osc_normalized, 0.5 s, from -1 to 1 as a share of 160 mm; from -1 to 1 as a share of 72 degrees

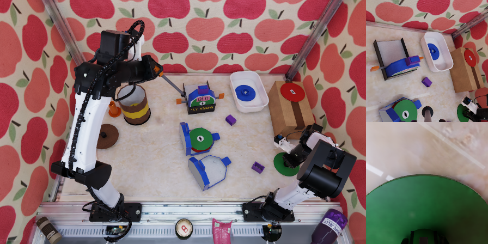R 208 -440 18, 0 -1 -100, 53 -85 0, 26. L 362 124 448, 62 -55 -55, -20 -80 57, 20. Camera -141 50 963, 51 -1 -86, 0 -100 1

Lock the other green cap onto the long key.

[-0.010, 0.039, 0.176, 0.016, -0.001, 0.000, 1.00, 0.137, -0.003, -0.177, -0.175, 0.198, -0.019, 1.00]
